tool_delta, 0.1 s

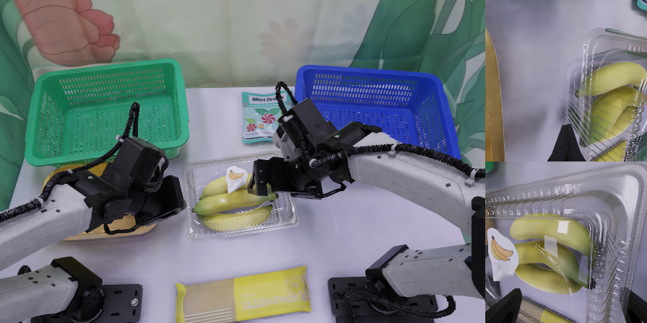R 61 685 329, -45 89 10, 89 43 14, 94. L -126 711 309, 44 85 29, 85 -50 17, 0. Camera 768, 0 87 50, 100 0 0

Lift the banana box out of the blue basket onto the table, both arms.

R505508473499501500499 L502494476501499501500
